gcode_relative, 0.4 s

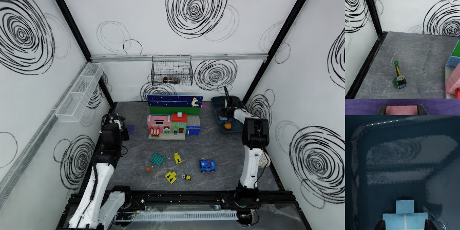R 580 -356 55, 63 -7 -78, -10 -100 1, 39. L 305 337 264, 87 21 -44, 21 -98 -5, 28. Camera -128 55 890, 64 0 -77, -1 -100 0

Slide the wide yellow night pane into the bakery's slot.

T1 G91 G1 X-30.7 Y28.6 Z61.9 A5.3 B-1.0 C-3.3 S57.4
T2 G91 G1 X0.0 Y0.0 Z0.0 A0.0 B0.0 C0.0 S0.0
